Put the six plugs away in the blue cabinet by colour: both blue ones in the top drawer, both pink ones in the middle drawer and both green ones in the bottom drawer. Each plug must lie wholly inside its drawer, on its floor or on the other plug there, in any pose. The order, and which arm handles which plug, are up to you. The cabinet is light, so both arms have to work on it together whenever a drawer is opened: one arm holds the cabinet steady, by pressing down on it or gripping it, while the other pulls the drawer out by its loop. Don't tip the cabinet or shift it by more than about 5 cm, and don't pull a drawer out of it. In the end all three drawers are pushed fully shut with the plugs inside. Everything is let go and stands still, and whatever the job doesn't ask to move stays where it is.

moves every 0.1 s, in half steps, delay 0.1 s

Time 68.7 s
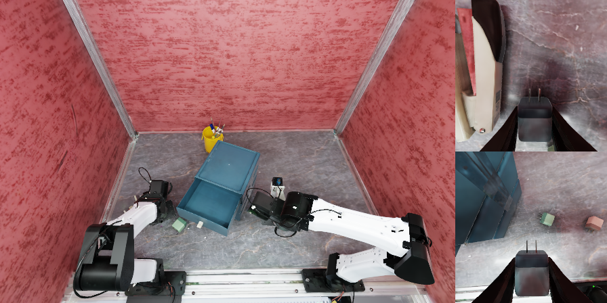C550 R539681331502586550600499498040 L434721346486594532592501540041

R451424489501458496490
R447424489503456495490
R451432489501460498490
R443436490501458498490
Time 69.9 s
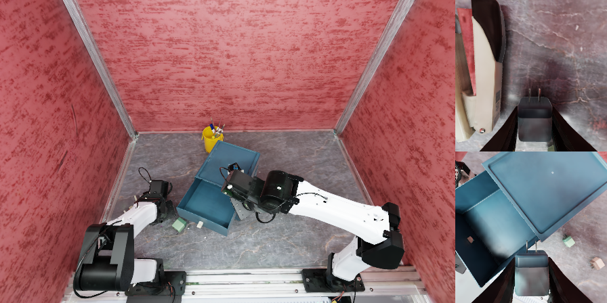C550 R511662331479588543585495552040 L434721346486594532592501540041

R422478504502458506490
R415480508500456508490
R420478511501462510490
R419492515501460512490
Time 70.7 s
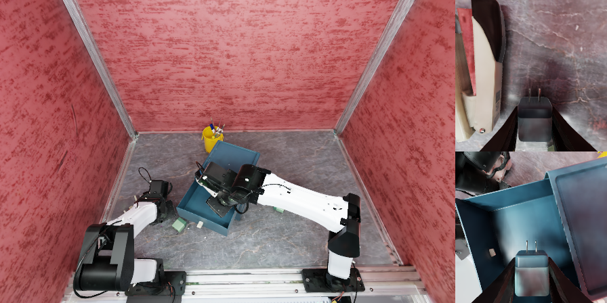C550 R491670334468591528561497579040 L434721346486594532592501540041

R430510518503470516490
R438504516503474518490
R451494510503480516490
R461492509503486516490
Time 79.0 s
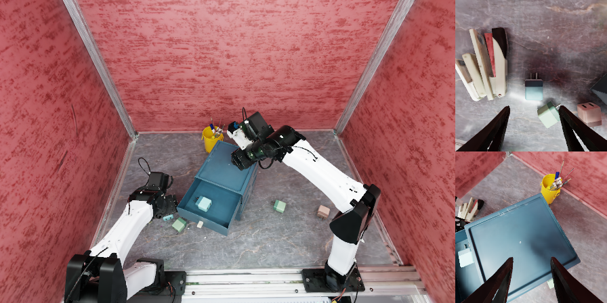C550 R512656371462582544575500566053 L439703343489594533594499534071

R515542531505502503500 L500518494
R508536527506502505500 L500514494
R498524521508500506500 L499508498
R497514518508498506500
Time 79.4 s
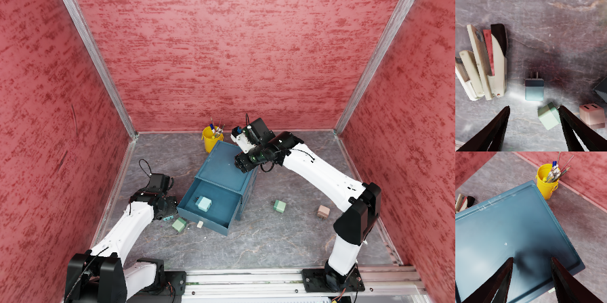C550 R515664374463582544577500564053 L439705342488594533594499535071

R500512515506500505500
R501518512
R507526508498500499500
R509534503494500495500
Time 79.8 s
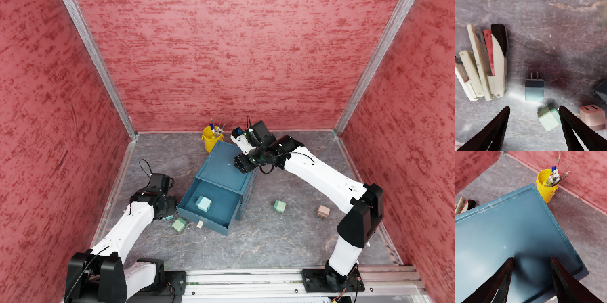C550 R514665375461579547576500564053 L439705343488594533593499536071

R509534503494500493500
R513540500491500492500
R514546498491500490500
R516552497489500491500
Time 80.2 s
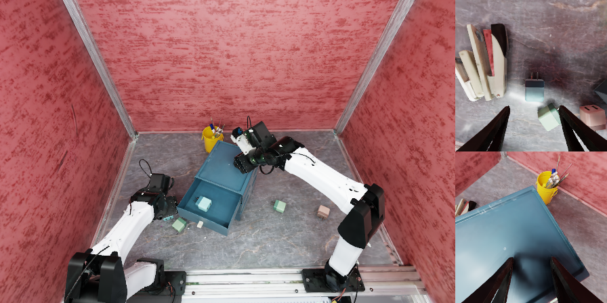C550 R513665375460578548576500565053 L439706342488594533593499536071

R517558495486500489500
R517560495486500487500
R517560493483500486500
R517560495483500486500
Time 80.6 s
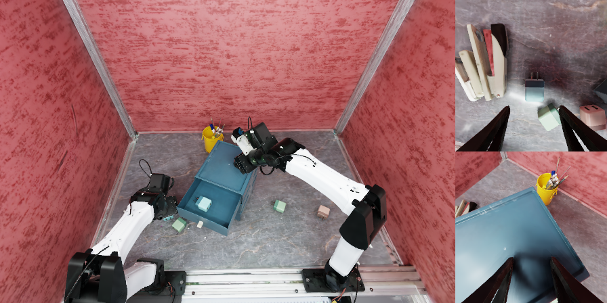C550 R513665375459577549576500565053 L439706342488594533593500536071

R517560495483500486500
R517560495483500486500
R517560495483500486500
R517558493483500486500
R517558493483500486500
R517558493483500486500
R517558495483500486500 L501516504
R517558495483500486500 L500532508
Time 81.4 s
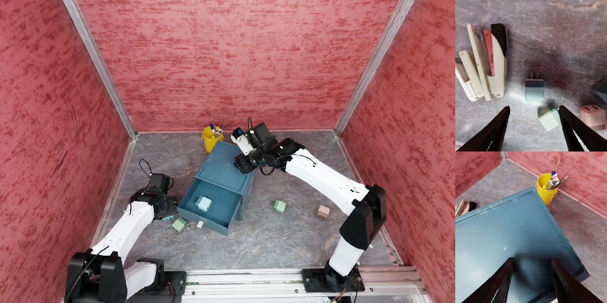C550 R513665375459577549576499565053 L439706342488594533593500536071

R517558493483502486500 L498546515
R517558493484502488500 L497542524
R517558493484502488500 L497532532508502500500
R517558493484502488500 L498522534510502499500
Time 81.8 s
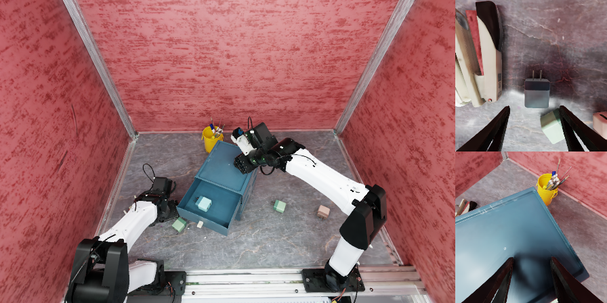C550 R513665375459577548576499565053 L439714342487595528593502535071

R517558493483502486500 L498512530510502499500
R516558491483502486500 L497510526510502499500
R518558491483502486500 L496510522508500500500
R518558491483502486500 L495512520506500498500
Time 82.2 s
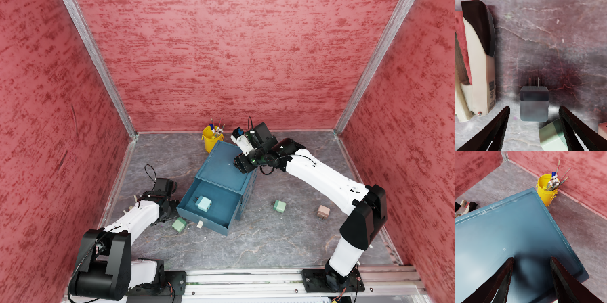C550 R513665375458577549576499565053 L439717344488594530594501534071

R518558491483502486500 L495512518
R518558491483502486500 L495512518
R518558491483502486500 L496510516
R518558491483502486500 L498504515
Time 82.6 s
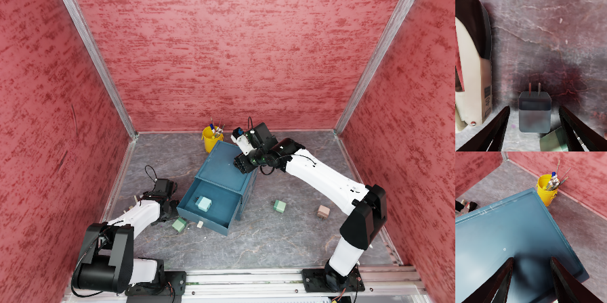C550 R513665375458577549576499565053 L438720345487594530594501535071

R518558491483502486500 L498500513
R518558491483502486500 L499496511
R518558491483502486500 L498498509
R518558491483502486500 L498498509
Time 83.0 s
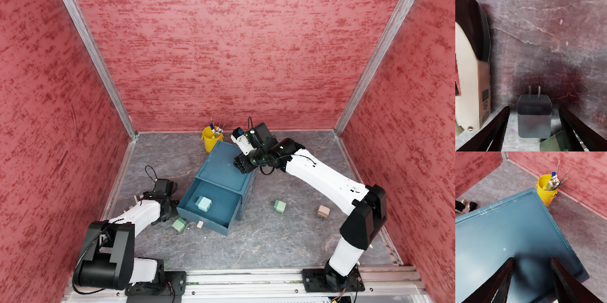C550 R513665375458577549576499565053 L438720346487594531594501535071

R518558491483502486500 L498498507
R518558491483502486500 L500498506
R518558491483502486500 L501500504
R518558491483502486500 L503500503
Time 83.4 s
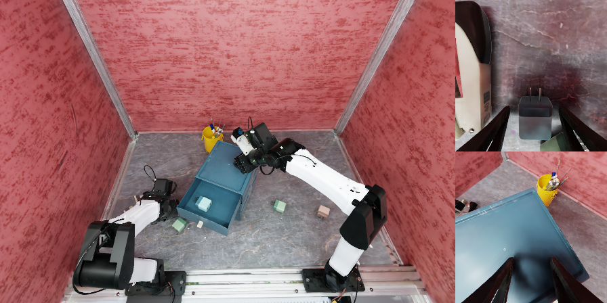C550 R513665375458577549576499565053 L438720347488594532594500535071

R518558491481502487500
R518558491481502487500
R518558491483502486500
R518558491483502486500 L500500500500500500460
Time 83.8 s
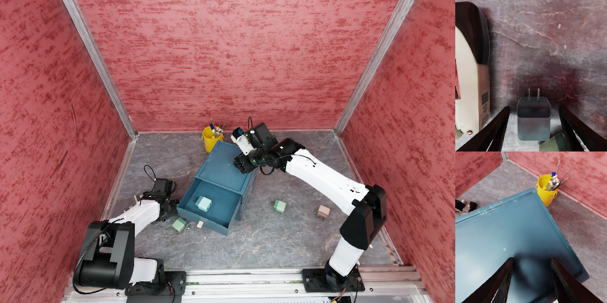C550 R513665375458577549576499565053 L438720347488594533594500534071

R518558491483502486500 L500500500500500500460
R518558491483502486500 L500498500500500500460
R518558491483502486500 L500500500500500500460
R518558491481502487500 L500500500500500500460
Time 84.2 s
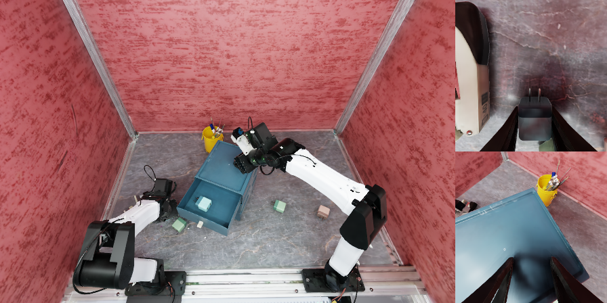C550 R513665375458577549576499565053 L438720347489594533594500534041

R518558491481502487500 L500500500500500500460
R518558491483502486500 L501474496500502500490
R518558491483502486500 L504452493500504500490
R518558491483502486500 L510414491502520499490
R518558491483502486500 L516382497508534498490
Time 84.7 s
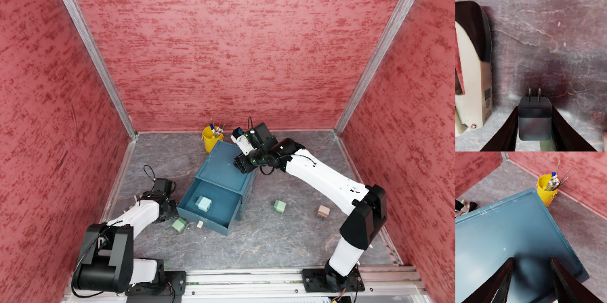C550 R513665375458577549576499565053 L438718346489594532594500533041

R518558491481502487500 L519374494507548496490
R518558491481502487500 L521382486501554496490
R518558491483502486500 L525396478495558497490
R518558491483502486500 L533402476495560497490
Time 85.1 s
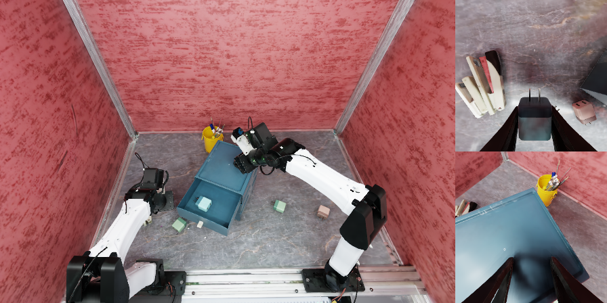C550 R513665375458577549576499565053 L440698348497591541599497514041

R518558491483502486500 L535404477497562497490
R518558491481502487500 L537402477499562496490
R518558491483502486500 L537402479501562498490
R518558491483502486500 L542404479501562498490
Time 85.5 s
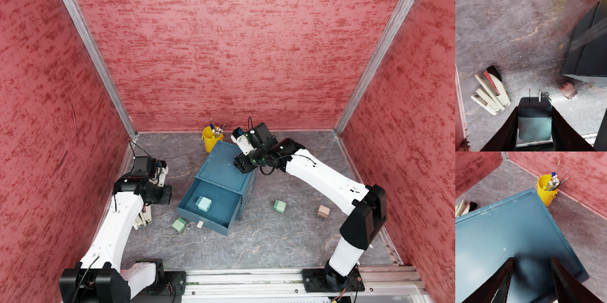C550 R513665375458577549576499565053 L443683348509591540599497486041

R518558491481502487500 L544412479500560500490
R518558491481502487500 L546420480500560500490
R518558491483502486500 L551430477500560500490
R518558491483502486500 L557438475500562500490
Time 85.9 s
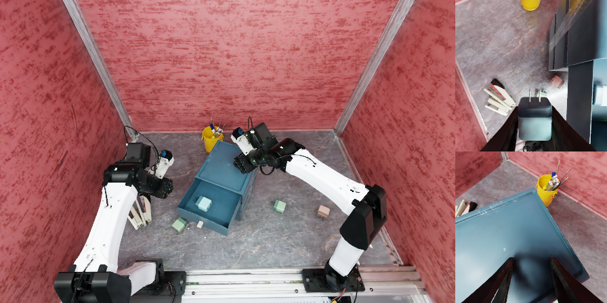C550 R513665375458577549576499565053 L448669348518590539592499460041

R518558491483502486500 L566448470499562498490
R518558491481502487500 L570456469499562498490
R518558491483502486500 L574464468500560500490
R518558491483502486500 L576470467502560499490
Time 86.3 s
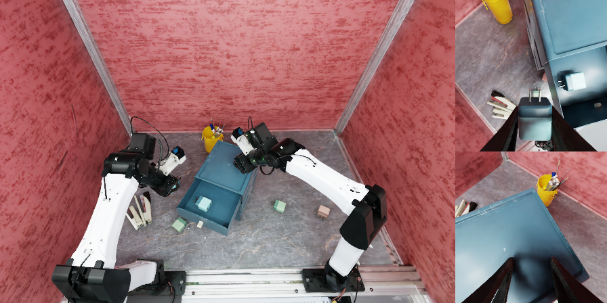C550 R513665375458577549576499565053 L456661346527590533576501435041

R518558491481502487500 L578478467502558499490
R518558491481502487500 L578482467502558499490
R518558491483502486500 L582488467504556499490
R518558491483502486500 L585490469504556499490
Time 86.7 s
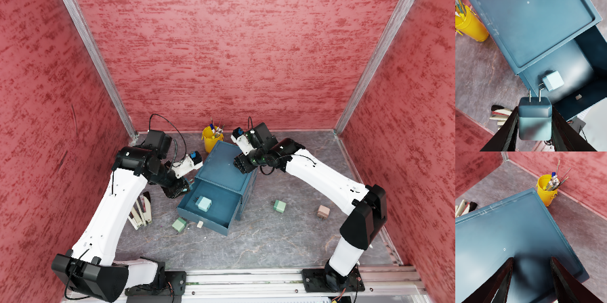C550 R513665375458577549576499565053 L468659342534591524554503416041

R518558491481502487500 L583496469504556499490
R518558491481502487500 L581496472506554498490
R518558491483502486500 L578500475506554498490
R518558491483502486500 L579500477507554496490
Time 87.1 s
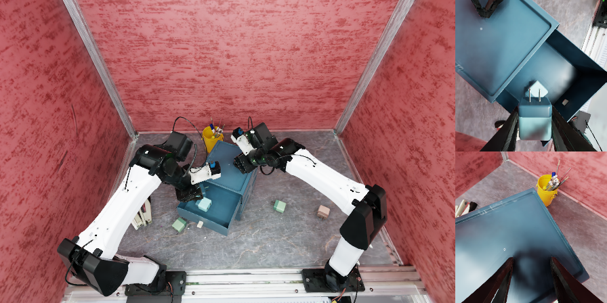C550 R513665375458577549576499565053 L480661338537592514528504404041

R518558491483502486500 L574508482509554495490
R518558491481502487500 L570516484510556493490
R518558491481502487500 L557532487508552493490
R518558491483502486500 L543548490507546494490
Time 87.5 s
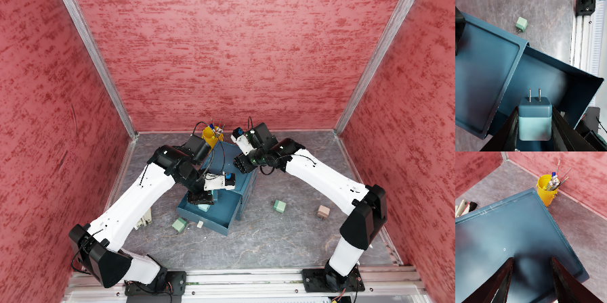C550 R513665375458577549576499565053 L490665335538592507501507400041

R518558491483502486500 L531552493503538495490
R518558491483502486500 L528538496505530494490
R518558491481502487500 L528526496504522493490
R518558491481502487500 L526520495503516491490
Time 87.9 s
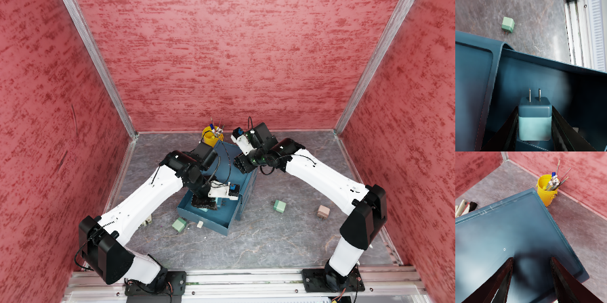C550 R513665375458577549576499565053 L492673335537593502485508401041

R518558491483502486500 L523518493500512492490
R518558491483502486500 L521516492500508492490
R518558491481502487500 L521512492500508494490
R518558491481502487500 L520514490498506494490
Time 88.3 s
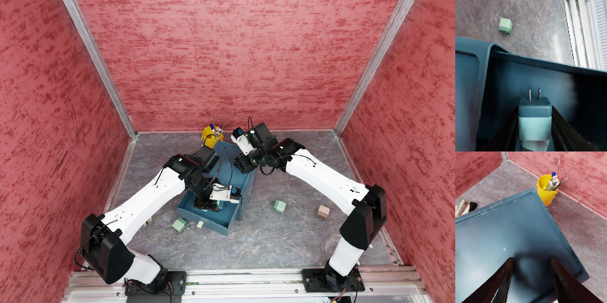C550 R513665375458577549576499565053 L494677335538593502481510402041

R518558491483502486500 L519512492498506494490
R518558491483502486500 L517512493498506494490
R518558491483502486500 L514508492496504495490
R518558491481502487500 L514502492496504495490
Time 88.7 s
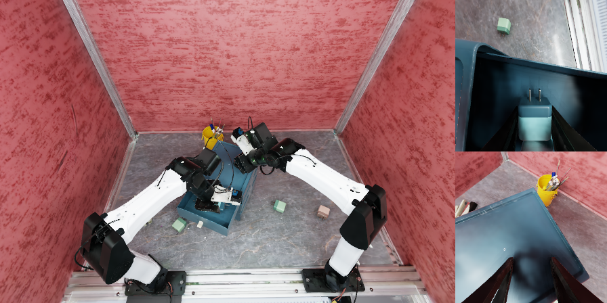C550 R513665375458577549576499565053 L495680335538592502480510403041

R518558491483502486500 L514498490496504495490
R518558491483502486500 L511498488496504495490
R518558491481502487500 L511498488496504495490
R518558491481502487500 L511498488496504495490
R518558491483502486500 L509498489496504495490
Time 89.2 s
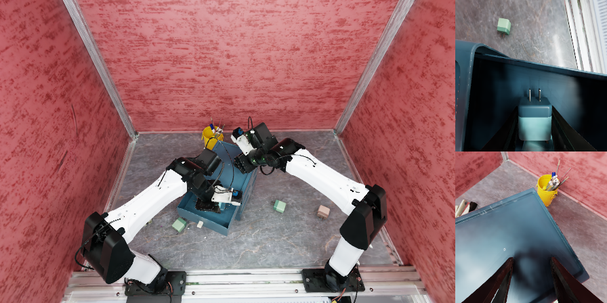C550 R513665375458577549576499565053 L495680335539592501479510403041

R518558491483502486500 L506498492
R518558491481502487500 L503498495
R518558491481502487500 L501498498
R518558491483502486500
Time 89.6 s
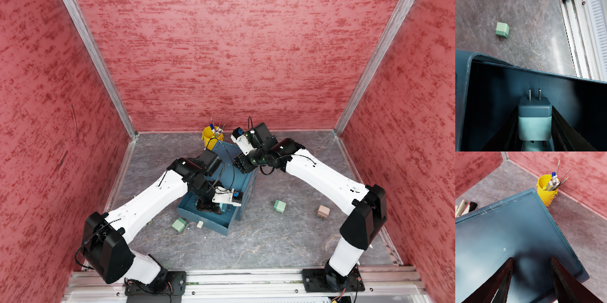C550 R513665375458577549576499565053 L496680334541591500478509403041

R518558491483502486500
R518558491481502487500
R518558491481502487500 L500500500501500502514
R518558491483502486500 L500500500501500502514
R518558491483502486500 L500500500500500500513
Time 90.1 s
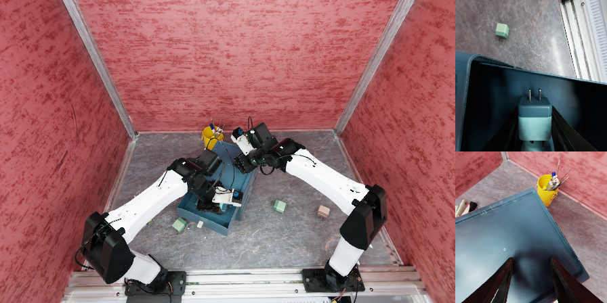C550 R513665375458577549576499565053 L496680334541591499478509403047

R518558491481502487500
R518558491481502487500
R518558491481502487500
R518558491483502486500 L492476502
R518558491483502486500 L488452501500496500500
R518558491481502487500 L484418494499482496500
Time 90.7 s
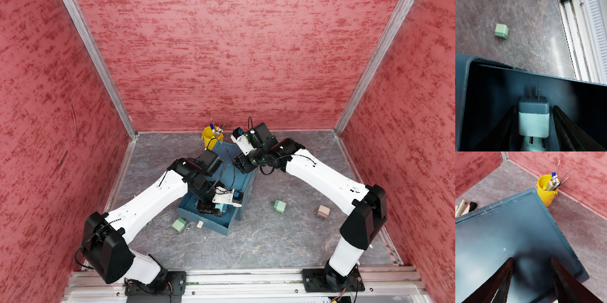C550 R513665375458577549576499566053 L496679333541591499478509403053

R518558491481502487500 L480400489496468493500
R518558491483502486500 L472410475491454492500
R518558491481502487500 L469420465491446490500
R518558491481502487500 L467440460491440490500
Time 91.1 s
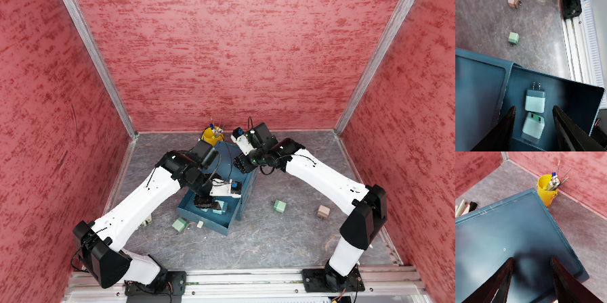C550 R513665375458577549576499566053 L495665333545589505490511401053

R518558491483502486500 L468452463493438490500
R518558491483502486500 L471464465493436492496
R518558491483502486500 L469478465494436493500
R518558491481502487500 L468488470496434493495
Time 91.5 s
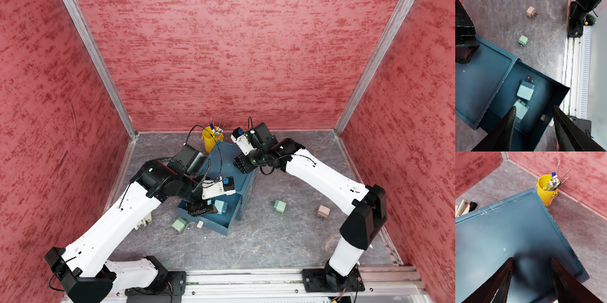C550 R513665375458577549576499566053 L492657326549585516516509402051

R518558491481502487500 L468492476500432492500
R518558491481502487500 L468496482503430489500
R518558491483502486500 L469498488507430488500
R518558491483502486500 L469504494508428485500
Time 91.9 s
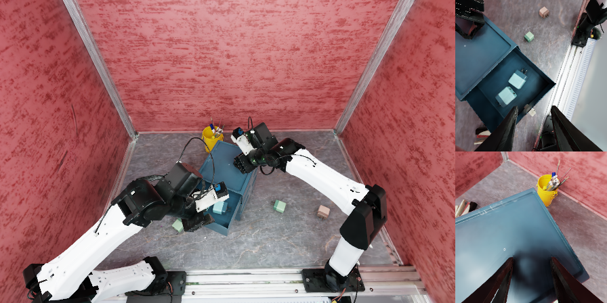C550 R513665375458577549576499566054 L488656317547584526540506409048

R518558491481502487500 L468506497510428485500
R518558491481502487500 L470508503512428484494
R518558491481502487500 L469510507514428483494
R518558491483502486500 L470512513516430483500
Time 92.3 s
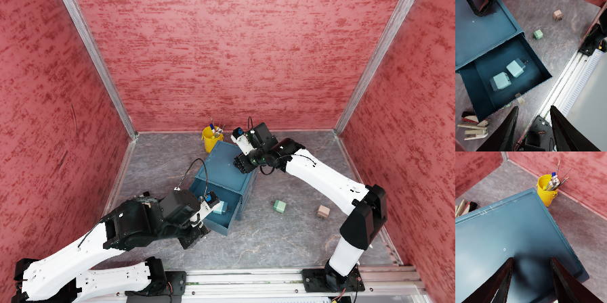C550 R513665375458577549576499566054 L484659310545581538560504420044

R518558491481502487500 L467512516516432483500
R518558491483502486500 L466518520516432485500
R518558491483502486500 L463522521518434484500
R518558491481502487500 L466540533520436482500
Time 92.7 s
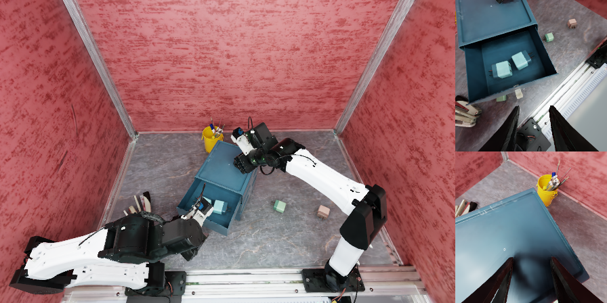C550 R513665375458577549576499566054 L482663307540578549576502435043

R518558491481502487500 L468556547522438481500
R518558491483502486500 L475548549520446482500
R518558491483502486500 L500522563518462482500
R518558491483502486500 L521500577515476481500
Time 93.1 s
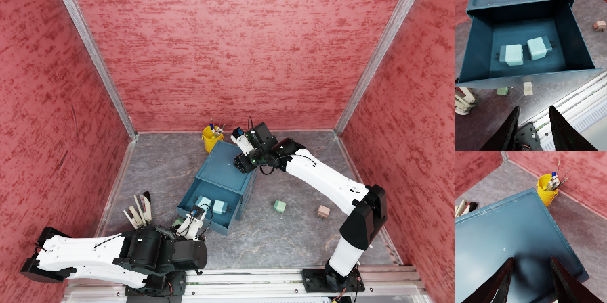C550 R513665376458577549576499566054 L478675310528575560589503454043

R518558491481502487500 L532488595516484485500
R518558491481502487500 L544484593514498490500
R518558491483502486500 L551482581511508495500
R518558491481502487500 L554482584517510493500
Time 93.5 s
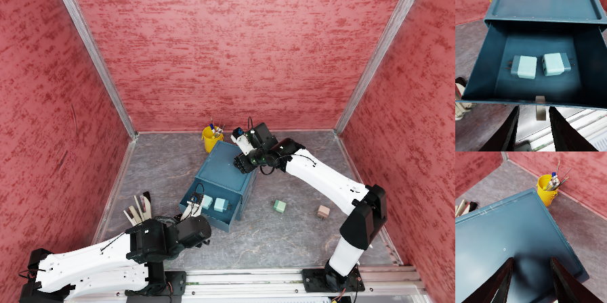C550 R513665376458577549576499566054 L479676323524572565594499466043

R518558491481502487500 L554482584524510491500
R518558491483502486500 L551478581528508488500
R518558491483502486500 L545478576530506487500
R518558491483502486500 L539470570529504485500
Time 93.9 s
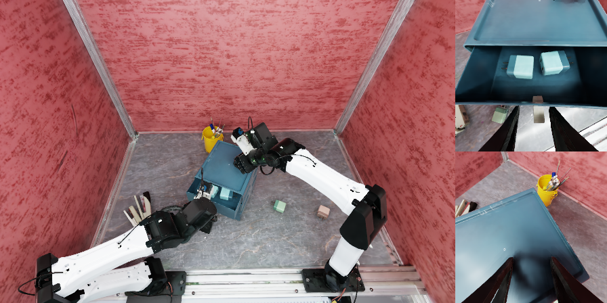C550 R513665376458577549576499566054 L485678333526569567593501463042

R518558491481502487500 L533470563529502485500
R518558491481502487500 L529470556527500486500
R518558491483502486500 L524472547524498489500
R518558491483502486500 L518472541520498490500
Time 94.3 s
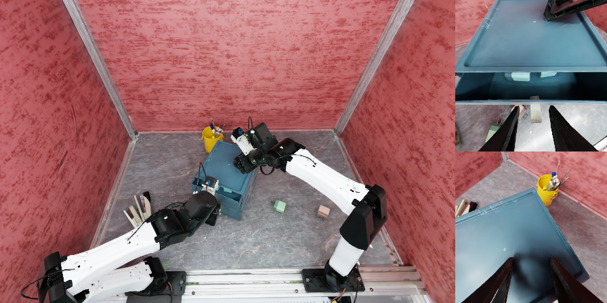C550 R513665376458577549575499566054 L489677340530562572592501461042

R518558491481502487500 L515474537518496491500
R518558491481502487500 L511478536516496491500
R518558491481502487500 L510480535516494491500
R518558491481502487500 L508482535515494494500
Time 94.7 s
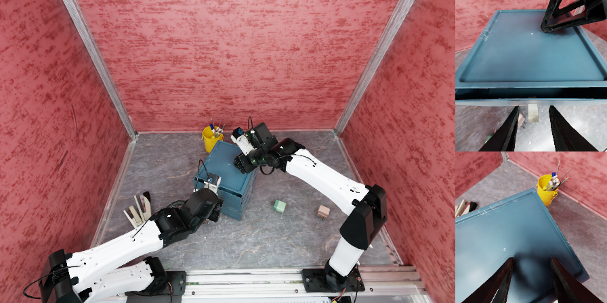C550 R513665376458577549575499566054 L492676344532559574592500460042

R518558491483502486500 L508482533515494494500
R518558491483502486500 L504482528513494494500
R518558491483502486500 L502482520511494495500
R518558491481502487500 L499482517509496495500
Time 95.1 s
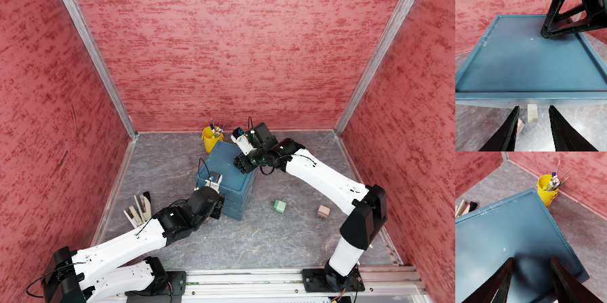C550 R513665376458577549575499566054 L493676346533556576592501460042

R518558491481502487500 L499482517509494495500
R518558491483502486500 L498484515509494495500
R518558491481502487500 L498484515509494495500
R518558491481502487500 L496486514507494496500
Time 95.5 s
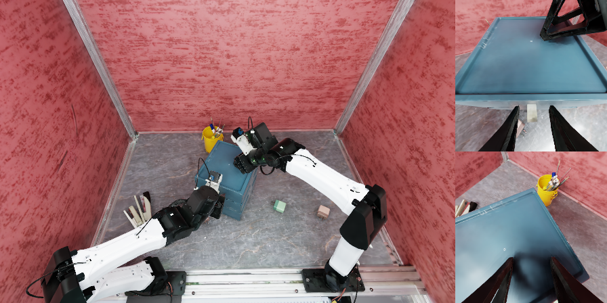C550 R513665376458577549575499566054 L493676346533556576592500460042

R518558491481502487500 L496486514507494496500
R518558491483502486500 L498486513507494496500
R518558491483502486500 L497486511507494496500
R517558489481502487500 L497486509506494498500
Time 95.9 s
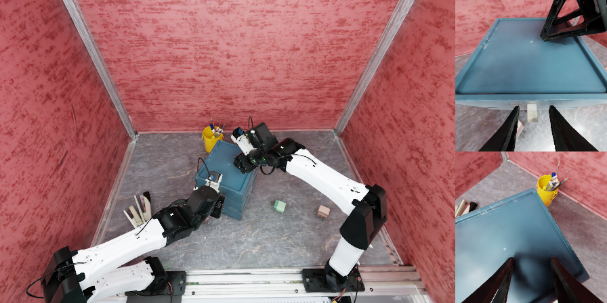C550 R513665376458576549575499566054 L493676347533555577592500460042

R516554489483502486500 L498488509506496498500
R516554489483502486500 L498490507
R515554487483502486500 L500490506
R515554487483502486500 L499490504
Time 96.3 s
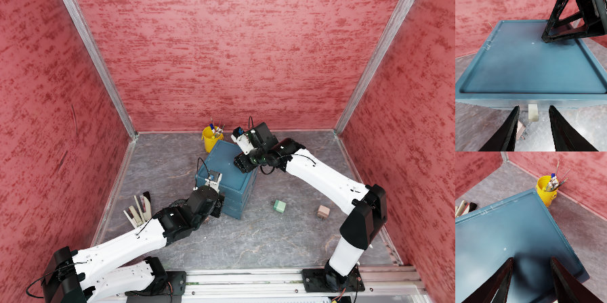C550 R513665376458576549576499566054 L493675348532554578592501461042

R515554487483502486500 L501492504
R515554487483502486500 L501492504
R515554487483502486500 L492494479
R514554485481502487500 L483498455499498498500
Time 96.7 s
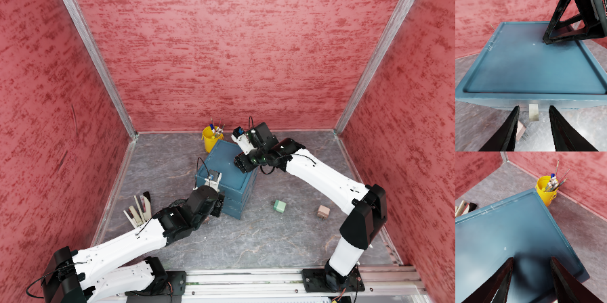C550 R514665376458576549576499565054 L492675348532553579593501462042

R514554485481502487500 L473516431498484499500
R514554485481502487500 L470550413488472503500
R514554485481502487500 L468576426479474513500
R514554485483502486500 L454596443474462518500
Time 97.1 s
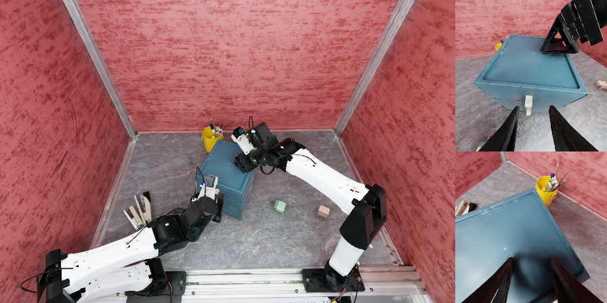C550 R514665376458576549576499565054 L493670341530545584595494469042

R514554485483502486500 L447600453474454518500
R514554485481502487500 L450602452476448517500
R514554485481502487500 L453594453477446515500
R514554485483502486500 L449578461481442512505
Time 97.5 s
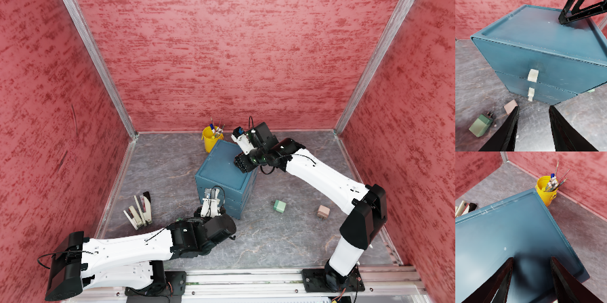C550 R514665376458576549576499565054 L491682336511553584599495490042

R514554485481502487500 L448570463482442509505
R514554485481502487500 L444570464483442511508
R514554485483502486500 L439570464481442512506
R514554485481502487500 L435570469481444514512
